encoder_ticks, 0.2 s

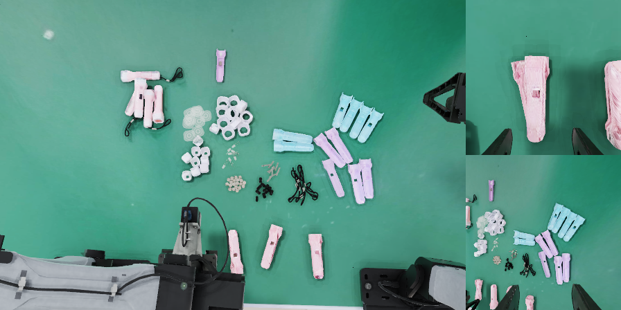R joints -7 75 85 -76 -24 0, 283 -274 281, 42 36 -83, 6 -93 -37, 48. L joints -93 76 38 -52 -16 -94, 37 123 47, 27 -1 -96, 1 -100 1, 55. Camera 17 39 819, 30 2 -95, 3 -100 -1
1972,2904,3018,1186,1774,2051,48,990,2916,2475,1462,1866,983,55

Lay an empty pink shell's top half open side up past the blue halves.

1972,2904,3018,1186,1774,2051,46,1012,2923,2447,1490,1883,1018,55
